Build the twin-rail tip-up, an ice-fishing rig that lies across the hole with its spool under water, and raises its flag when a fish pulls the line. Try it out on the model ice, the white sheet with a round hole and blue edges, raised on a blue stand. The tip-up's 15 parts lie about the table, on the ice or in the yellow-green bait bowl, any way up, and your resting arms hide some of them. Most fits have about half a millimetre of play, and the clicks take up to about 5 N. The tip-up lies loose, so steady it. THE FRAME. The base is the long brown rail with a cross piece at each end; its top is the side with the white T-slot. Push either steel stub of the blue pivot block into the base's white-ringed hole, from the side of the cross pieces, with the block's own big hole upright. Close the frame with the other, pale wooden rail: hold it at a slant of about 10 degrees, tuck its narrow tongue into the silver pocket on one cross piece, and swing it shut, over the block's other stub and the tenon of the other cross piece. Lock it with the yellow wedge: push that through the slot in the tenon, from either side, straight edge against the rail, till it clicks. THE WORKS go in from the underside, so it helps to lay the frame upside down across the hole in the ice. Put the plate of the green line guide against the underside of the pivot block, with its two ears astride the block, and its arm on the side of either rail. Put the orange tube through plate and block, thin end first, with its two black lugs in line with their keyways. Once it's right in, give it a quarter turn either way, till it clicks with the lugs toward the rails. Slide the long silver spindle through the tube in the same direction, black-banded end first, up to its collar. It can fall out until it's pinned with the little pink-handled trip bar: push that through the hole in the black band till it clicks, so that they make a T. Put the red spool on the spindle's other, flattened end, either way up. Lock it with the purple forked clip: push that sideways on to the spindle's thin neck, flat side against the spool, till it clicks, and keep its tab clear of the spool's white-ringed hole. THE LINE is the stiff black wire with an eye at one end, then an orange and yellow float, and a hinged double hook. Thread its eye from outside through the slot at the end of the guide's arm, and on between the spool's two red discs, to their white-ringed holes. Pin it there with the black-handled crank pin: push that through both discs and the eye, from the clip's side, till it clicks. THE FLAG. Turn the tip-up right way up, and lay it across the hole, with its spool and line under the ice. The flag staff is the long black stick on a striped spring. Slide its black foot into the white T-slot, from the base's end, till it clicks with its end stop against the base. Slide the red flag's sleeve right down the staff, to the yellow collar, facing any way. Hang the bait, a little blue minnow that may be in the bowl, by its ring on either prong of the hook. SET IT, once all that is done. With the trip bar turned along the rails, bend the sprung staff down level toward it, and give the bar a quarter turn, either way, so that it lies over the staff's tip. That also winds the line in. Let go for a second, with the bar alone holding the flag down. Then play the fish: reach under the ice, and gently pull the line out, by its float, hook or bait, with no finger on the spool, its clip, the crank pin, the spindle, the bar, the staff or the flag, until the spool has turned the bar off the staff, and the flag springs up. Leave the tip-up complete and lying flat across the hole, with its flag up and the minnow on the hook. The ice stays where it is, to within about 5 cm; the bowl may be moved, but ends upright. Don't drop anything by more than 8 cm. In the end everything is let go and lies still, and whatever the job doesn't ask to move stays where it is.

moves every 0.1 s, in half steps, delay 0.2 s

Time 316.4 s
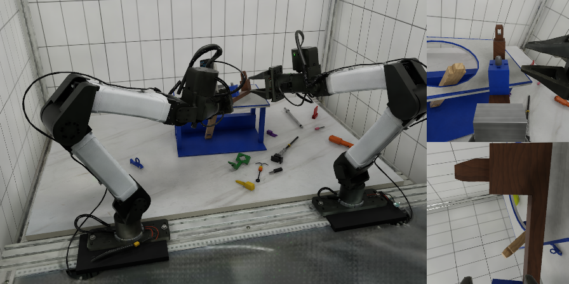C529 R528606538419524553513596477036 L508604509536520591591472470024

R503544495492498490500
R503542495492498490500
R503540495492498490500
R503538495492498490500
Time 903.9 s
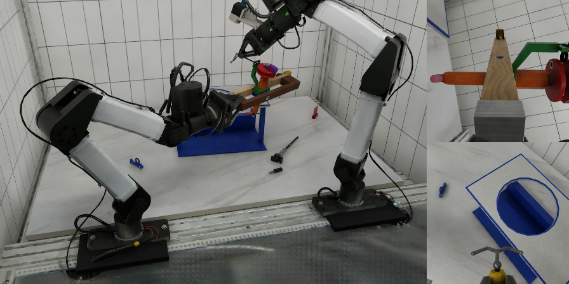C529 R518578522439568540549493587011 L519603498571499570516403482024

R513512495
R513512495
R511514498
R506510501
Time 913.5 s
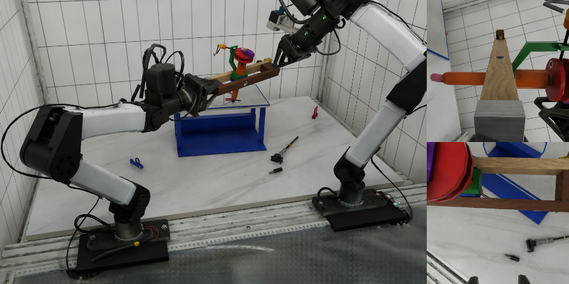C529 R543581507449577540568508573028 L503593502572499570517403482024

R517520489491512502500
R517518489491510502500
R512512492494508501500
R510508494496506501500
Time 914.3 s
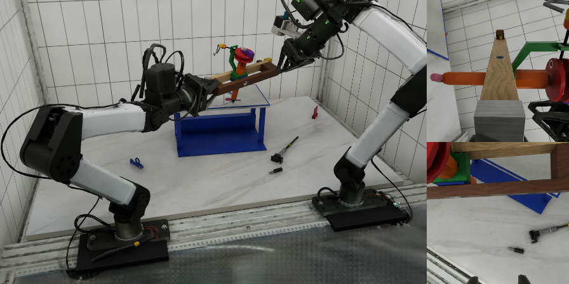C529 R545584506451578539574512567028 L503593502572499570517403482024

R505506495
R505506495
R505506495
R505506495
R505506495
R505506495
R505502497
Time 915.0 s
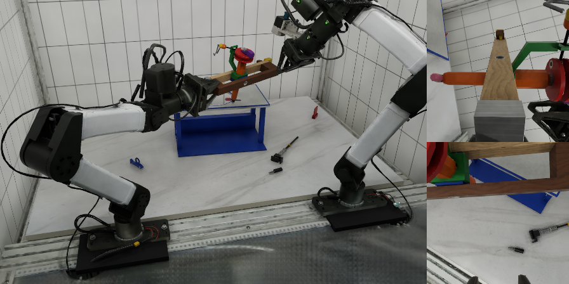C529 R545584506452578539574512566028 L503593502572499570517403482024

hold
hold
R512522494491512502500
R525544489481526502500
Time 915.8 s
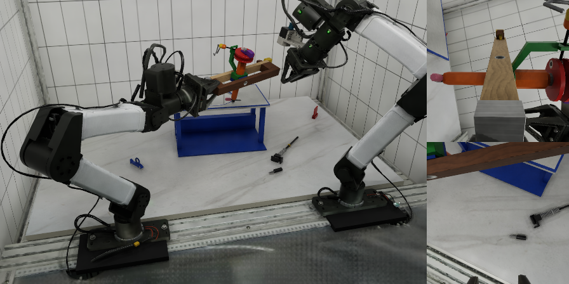C529 R550593503457583536582519554028 L503593502572499570517403482024

R528558494470548506500
R526560494470546506500
R523560497468546505500
R519560498468546507500
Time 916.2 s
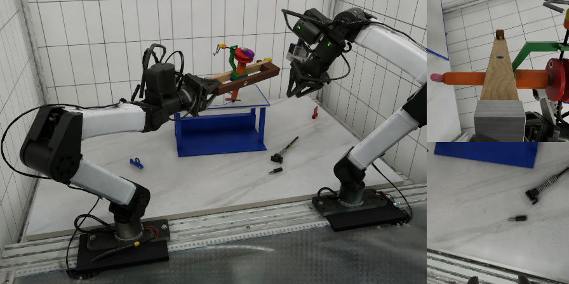C529 R555603502465588533592525531028 L503593502572499570517403482024

R515560497467546509500
R511558498469544509500
R509556498469544509500
R506554499471544512500
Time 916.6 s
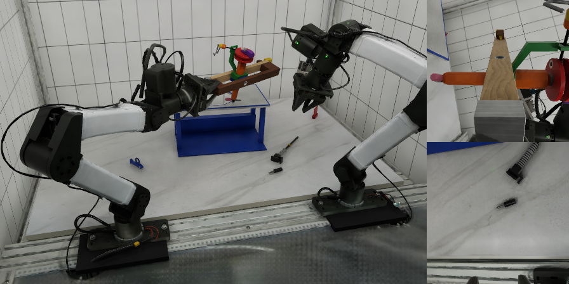C529 R560614501473593525596527503028 L503593502572499570517403482024

R504556501471544512500
R502556500471542512500
R497554503471542510500
R494556507469542509500
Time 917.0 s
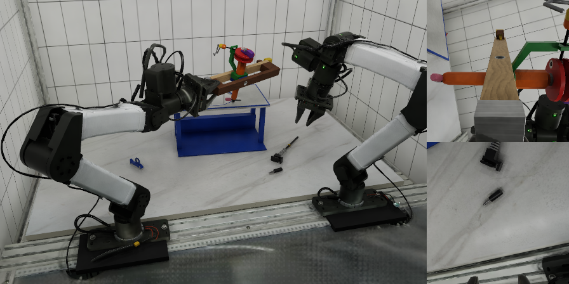C529 R563624501477596517594526477028 L503593502572499570517403482024

R493558511469542509500
R493560513469544509500
R493560511469542509500
R493558511469542509500
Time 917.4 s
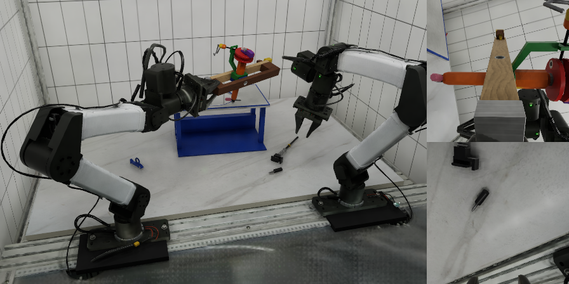C529 R564634502479598507585522453028 L503593502572499570517403482024

R491558512469544509500
R489556512469544509500
R482554518471544510500
R474550525471542510500
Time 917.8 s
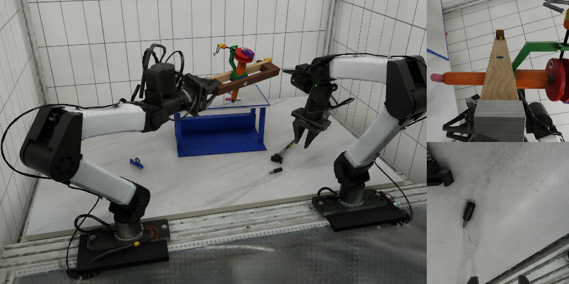C529 R565643504478598497572514432028 L503593502572499570517403482024

R477534521479530510500
R475528521484524509500
R475522519486520507500
R476524515485518505500
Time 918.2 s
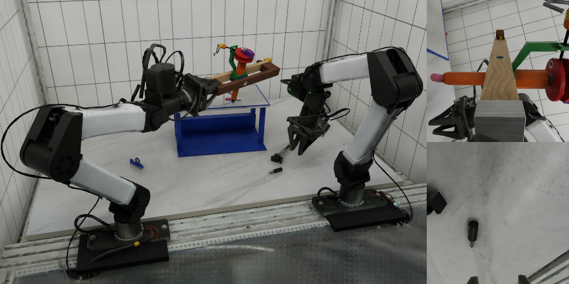C529 R562650508475596492559509420028 L503593502572499570517403482024

R478520514487516505500
R480512514490514506500
R483508513490512506500
R485508511491510504500
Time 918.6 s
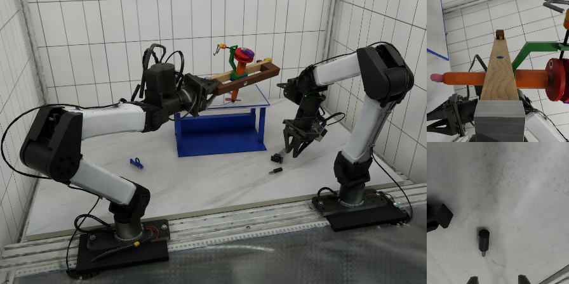C529 R559654511473596489553505415028 L503593502572499570517403482024

R483508511491510504500
R483506513491510504500
R485502513493508505500
R488498510495506505500
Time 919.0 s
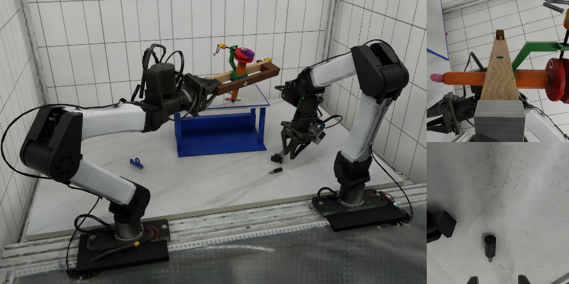C529 R558656512473595487549502413028 L503593502572499570517403482024

R490494506495504505500
R493494503495502505500
R494494501495502503500
R494496501
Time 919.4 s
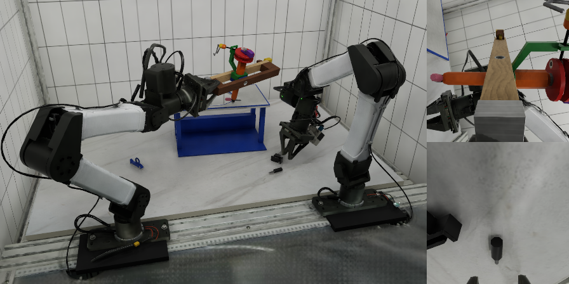C529 R557657513472595487547502412028 L503593502572499570517403482024

R496496501
R496496501
R496496501
R496494501
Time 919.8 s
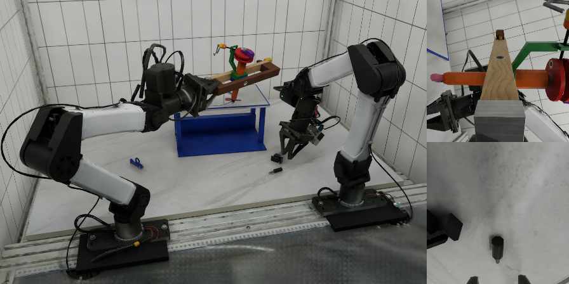C529 R557657513472595487547502412028 L503593502572499570517403482024

R498496502
R496494501
R496496501
R496496501
R496496501
R496496501
R496496501
R496496501
R496496501
R498496500
R499496496
R501498494
R503498495
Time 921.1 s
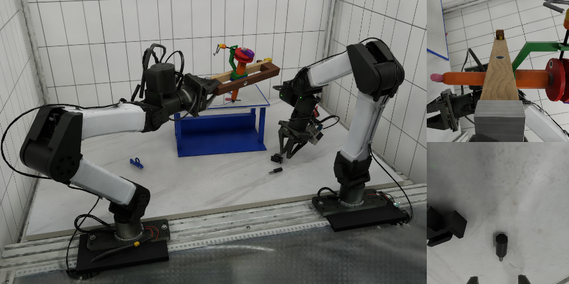C529 R556656514471595487547502412028 L503593502572499570517403482024

R503498495
R503498495
R503498495
R500516492
R494530488
R494532490
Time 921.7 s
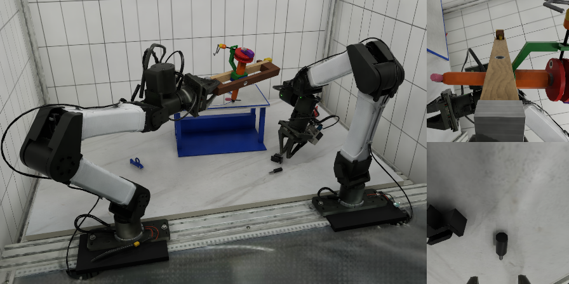C529 R556656514471595486547501412028 L503593502572499570517403482024

R494538488
R490536490
R490538488
R492532490
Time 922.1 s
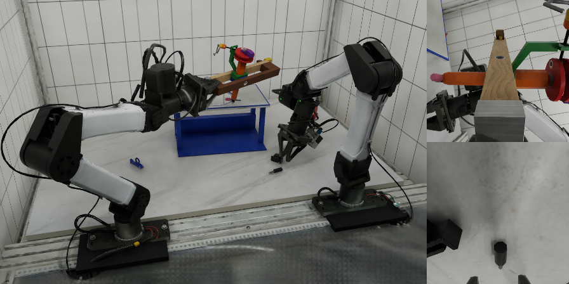C529 R555660513471595485545500411028 L503593502572499570517403482024

R492528492
R491524494
R494526492
R494528490
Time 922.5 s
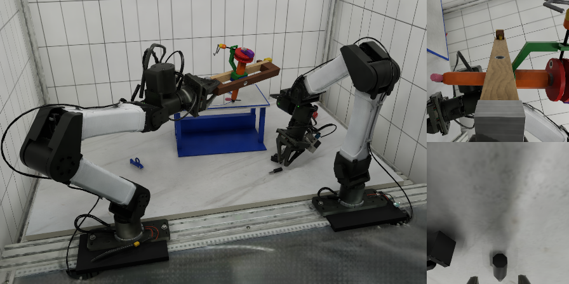C529 R554664513471595486545501411028 L503593502572499570517403482024

R494528488
R496522489
R498516491
R500512492
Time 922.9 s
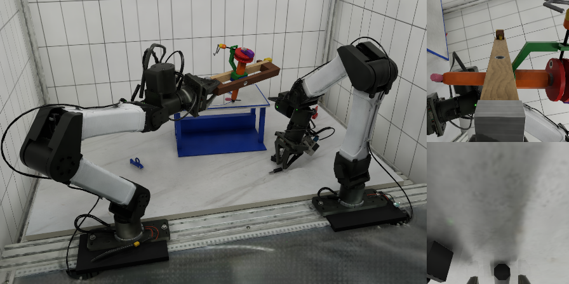C529 R553666512471595486545501411028 L503593502572499570517403482024

R500512490
R501512488
R501512488
R501512488
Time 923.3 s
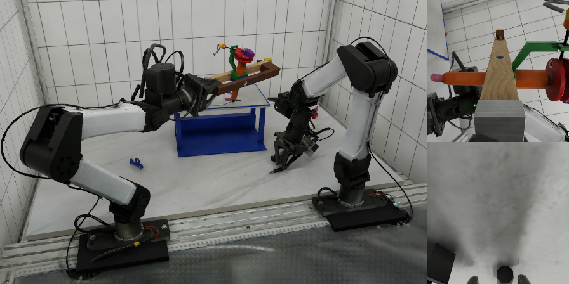C529 R553666513470594486545501411028 L503593502572499570517403482024

R503512488
R503512488
R503512488
R501512488
R503512488
R502510490
R502508492
R500508492
R502508492
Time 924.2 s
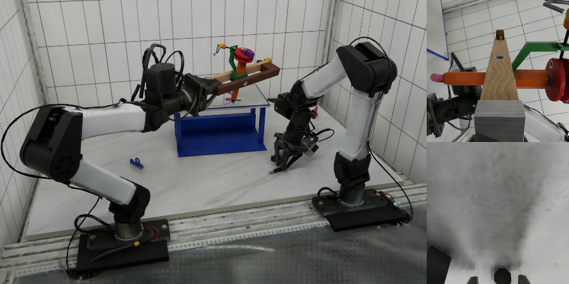C529 R553667512470594486545501411028 L503593502572499570517403482024

R502508492
R502508492
R502508492
R502508492
R502506492
R499504496
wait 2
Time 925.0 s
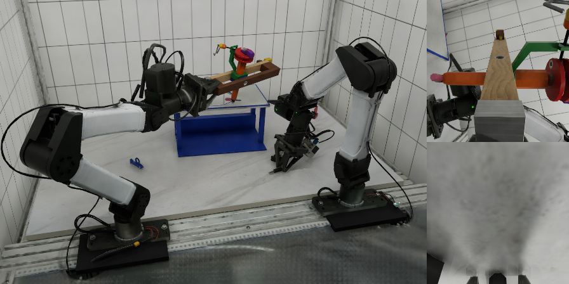C529 R553668511471595485546500411028 L503593502572499570517403482024

hold
R502498500500500500472
R502496498500500500472
R502496498500500500490
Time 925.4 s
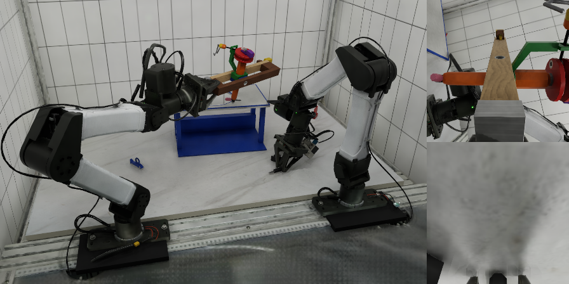C529 R553668511471595485546501411011 L503593502572499570517403482024

R502498498500500500490
R502498498500500500490
R502498498
R502496498
R502496498
R502498498
R502496498
R502498498
R502496498
R502496498
R502498498
R502498498
R502498498
R502496498
R502498498
hold
R502496500
R502496500
R502498498
R502498500
R502498498
R502498498
R502498498
R502498500
R506474501
R507452504
R507426516509500506490
R501408533517500514490
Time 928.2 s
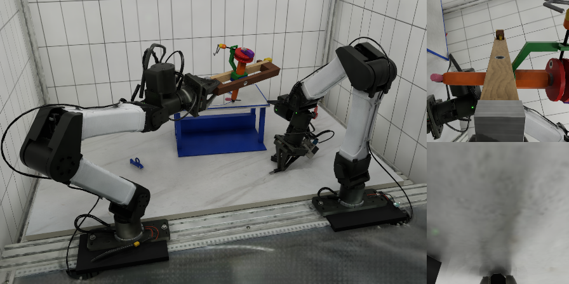C529 R553667511471594484546499411011 L503593502572499570517403482024

R504404544526500522490
R506408546529498525490
R508408547535496526490
R506404548541494528490
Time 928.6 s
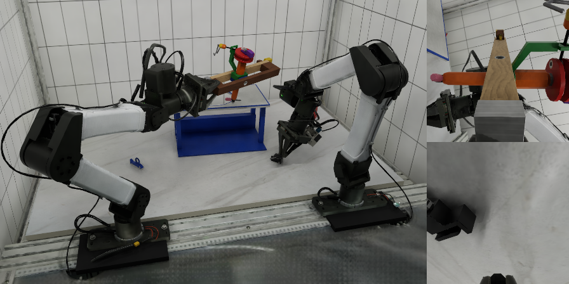C529 R554655515464593493544510411011 L503593502572499570517403482024

R507396551547494527490
R509392549552494526490
R514388546554494522490
R515386544557494521490
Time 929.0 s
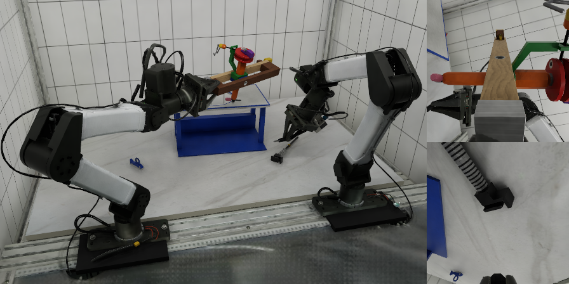C529 R557642522452587512539534415011 L503593502572499570517403482024

R517382541560492517490
R519380535560492516490
R520378529563492512490
R521376525565492511490
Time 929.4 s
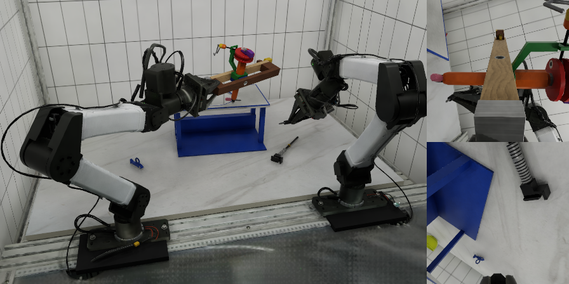C529 R561628526445577532535556425011 L503593502572499570517403482024

R518376518566490507490
R515374514569488505490
R506374510569484501490
R499374506568480497490
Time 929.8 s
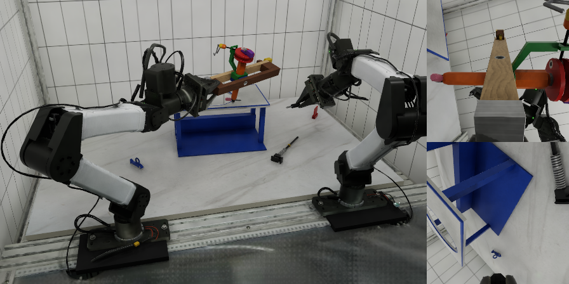C529 R565614527442565549532574441011 L503593502572499570517403482024

R489374504569476495490
R485374501567474495490
R484378496567472493490
R481376492570472491490
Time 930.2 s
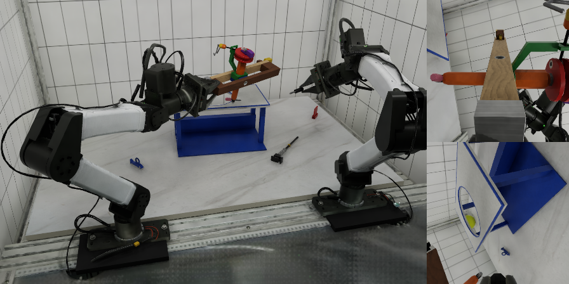C529 R565602525437552558537586464011 L503593502572499570517403482024

R480378487570472491490
R479376483572472490490
R481376477572474490490
R482376471572474490490
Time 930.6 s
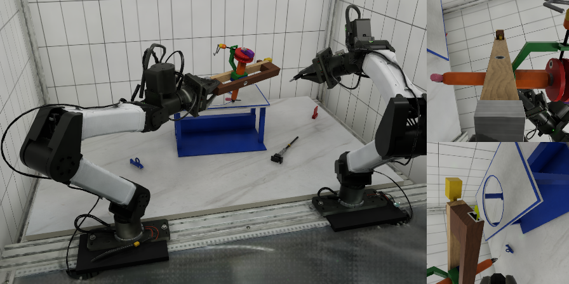C529 R563590523431540561542590489011 L503593502572499570517403482024

R483380467572474490490
R482382463572474490490
R483384457572476488490
R484382451574478488490
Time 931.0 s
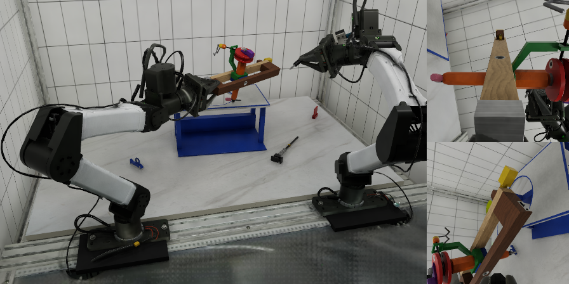C529 R560578519425527561545588517011 L503593502572499570517403482024

R490404463559484491490
R494428474544488494490
R495450487532494495490
R498458491527496498490
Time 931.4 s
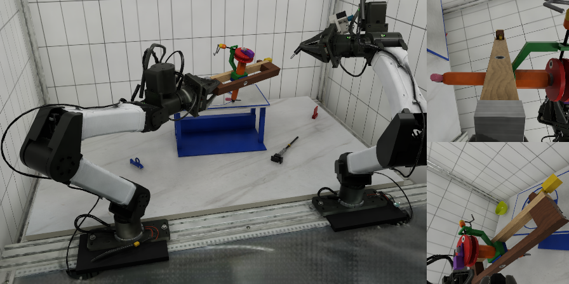C529 R559568514421518559546580538011 L503593502572499570517403482024

R500458492525498497490
R499458494525498499490
R499460494525498499490
R499460494523498499490
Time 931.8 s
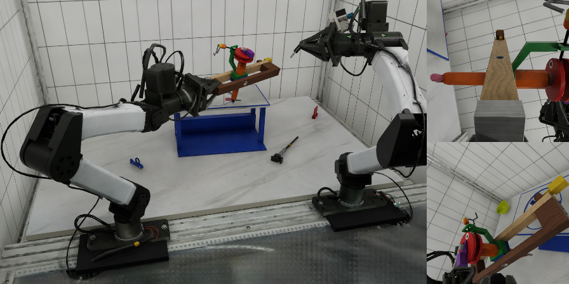C529 R558568514421517559546579539011 L503593502572499570517403482024

R499460494523498499490
R500462492523498499490
R500462492523498499490
R500462492523498499490
R501462494523500499490
R501462494523500499490
R499464494521500499490
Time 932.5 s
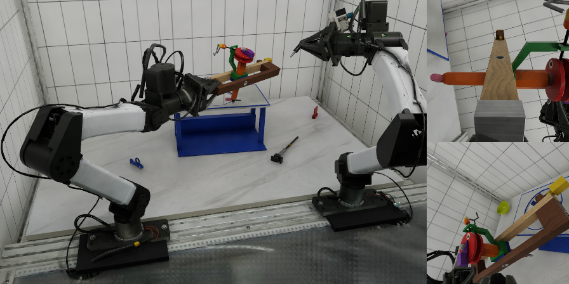C529 R558567514421516559546579540011 L503593502572499570517403482024

R501468494517500498490
R501470494516500500490
R501470494516500500490
R501472496515500499490
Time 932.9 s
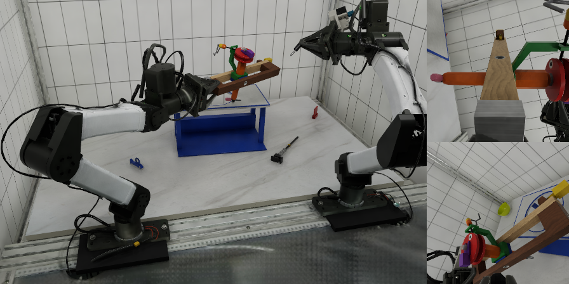C529 R558566513421515559546578543011 L503593502572499570517403482024

R501472496515500499490
R501472496515500499490
R501472496515500499490
R501472496515500499490
R501474496515500499490
R500482498510500500490
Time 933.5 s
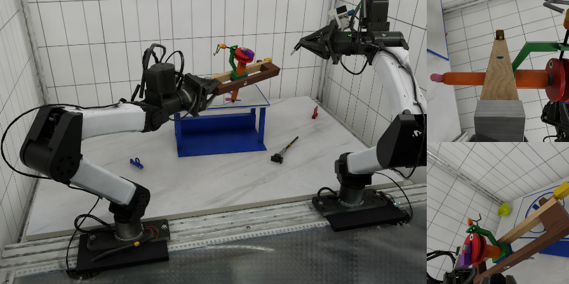C529 R558565513421514559546577544011 L503593502572499570517403482024

R496470483521494497490
R493454466532490493490
R491440449543486491490
R489434440549484491490
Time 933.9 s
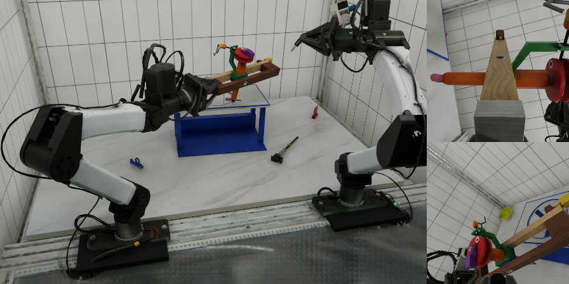C529 R558561512420510559547572551011 L503593502572499570517403482024

R489438438552484489490
R489442440550484489490
R491446439550484489490
R492448437550484489490
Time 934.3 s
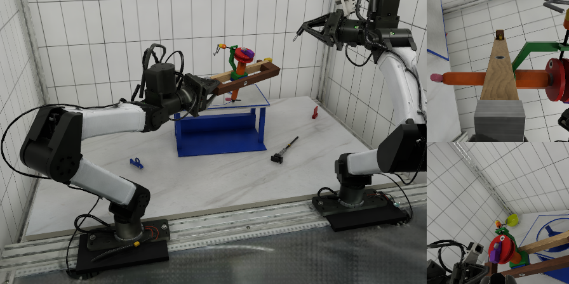C529 R556551502415500553545554571011 L503593502572499570517403482024

R493452433550486489490
R486452425550484487490
R488468444535488489490
R491482465520492494490
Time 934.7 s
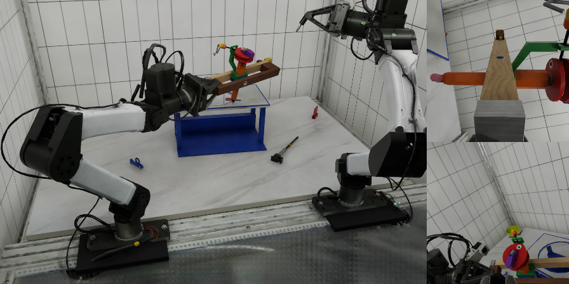C529 R556543493413491548543531585011 L503593502572499570517403482024

R496498491506496499490
R500506502
R501508506
R501510506494502501490
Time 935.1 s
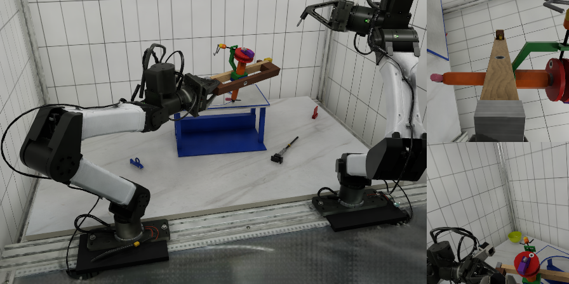C529 R555539488410489542540520590011 L503593502572499570517403482024

R502512509494502501490
R502512509494502501490
R501512506491502502490
R502512509491502502490
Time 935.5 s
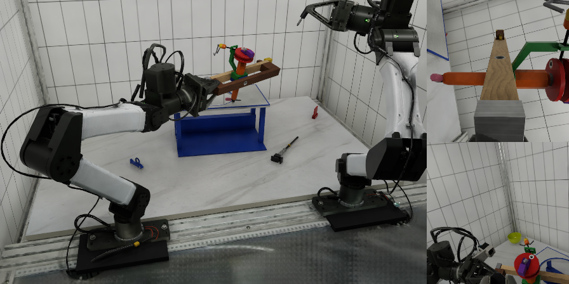C529 R554539488410489542540519590011 L503593502572499570517403482024

R502512509491502502490
R502512509491502502490
R502512509491502502490
R503512507491502502490
R503512507491502502490
R501510506491500502490
R502510509491500502490
R502510511491502502490
R502510511491502502490
R502510511491502502490
R502510509491502502490
R502510509491502502490
R502508509491502502490
R502508509491502502490
R502508509491502502490
R502508509491502502490
R502508511494500501490
R499508512
R496506518497498497490
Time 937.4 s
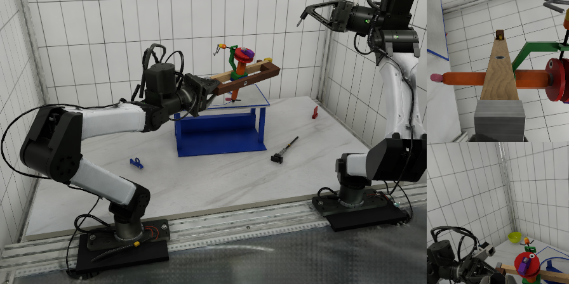C529 R554540488410489542539519590011 L503593502572499570517403482024

R494504525499498496490
R490502535502496492490
R489500549504500491490
R488502561507506487490
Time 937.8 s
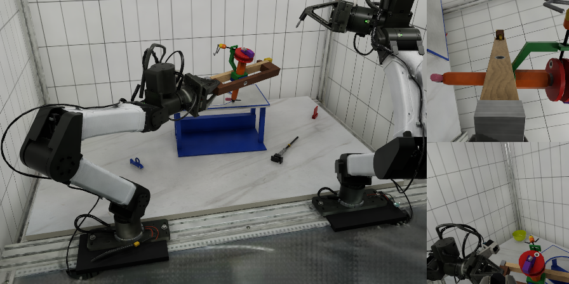C529 R553540487407490534532519593011 L503593502572499570517403482024

R484502560511502486490
R474500554514494483490
R468500550518492482490
R460502549520488482490
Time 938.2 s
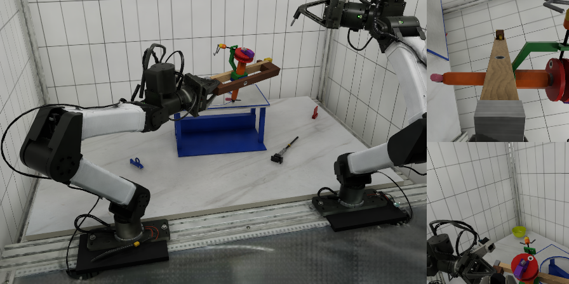C529 R550541496406495534533515593011 L503593502572499570517403482024

R457508548523486481490
R453510545523486481490
R450510542525484481490
R447514535526484483490
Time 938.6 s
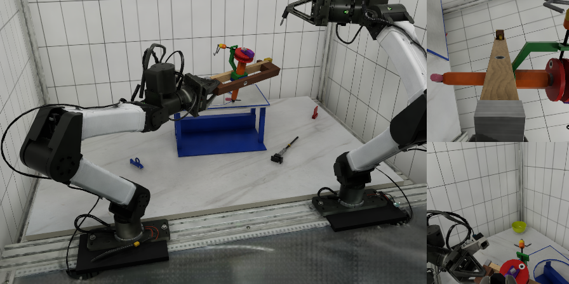C529 R543542503403503525525506597011 L503593502572499570517403482024

R445516533526482483490
R445516527526482485490
R450510522525484487490
R464508513521488490490
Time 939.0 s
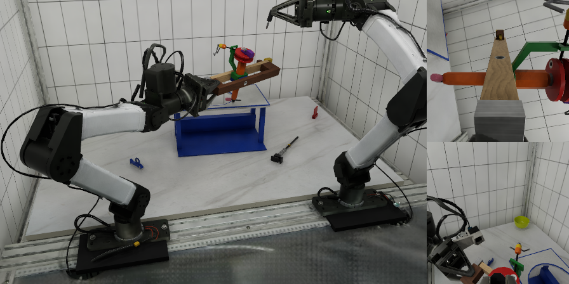C529 R534546510402510515515496599011 L503593502572499570517403482024

R472504506518490492490
R477498501519490496490
R475500501515490495490
R479504503511494496490
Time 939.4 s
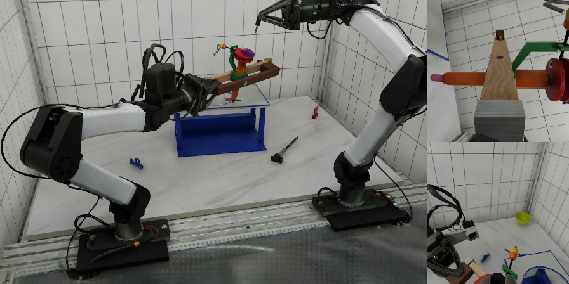C529 R528548513402514510509489599011 L503593502572499570517403482024

R481502504509494496490
R483500502511494498490
R481500502511494498490
R481500502509494498490
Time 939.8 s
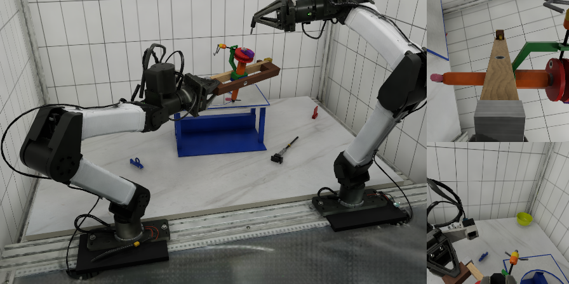C529 R526550513402516508505486599011 L503593502572499570517403482024

R483500502509494498490
R485498503507496497490
R489496502506496499490
R492494498504496499490
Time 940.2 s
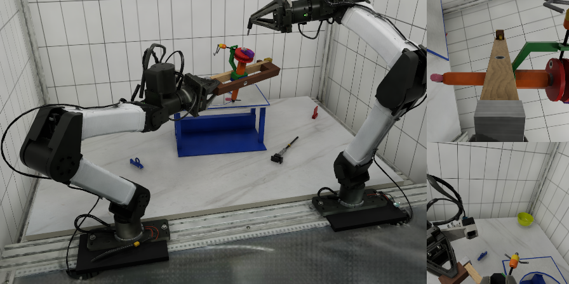C529 R523551514402518506503483599011 L503593502572499570517403482024

R494494499
R494494499
R494496499
R494496499
